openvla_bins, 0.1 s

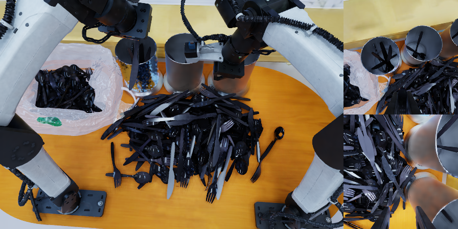R 124 -116 658, -22 29 93, 8 -95 31, 32. L -77 -198 557, 20 -11 97, 96 22 -18, 11. Camera 711, -2 -49 -87

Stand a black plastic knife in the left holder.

124 131 133 126 128 119 89 123 118 129 135 130 128 0
